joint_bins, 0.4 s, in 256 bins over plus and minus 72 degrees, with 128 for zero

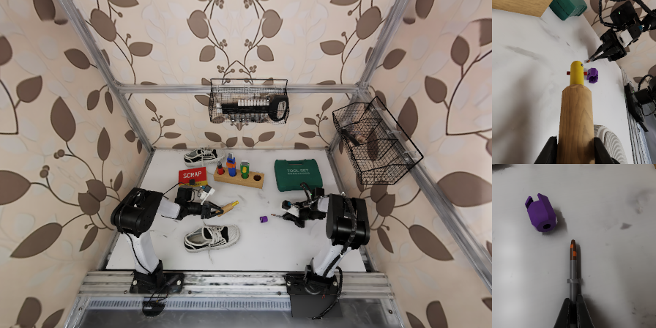R joints -11 103 43 -27 -46 -87, 280 -234 14, 17 70 -69, 97 -23 1, 6. L joints -13 111 37 25 66 -3, 294 79 55, 6 -95 -30, -64 -27 72, 30. Camera -123 -57 912, 63 1 -77, 1 -100 -1

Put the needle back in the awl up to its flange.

128 118 133 112 128 128 0 128 128 128 128 128 128 0
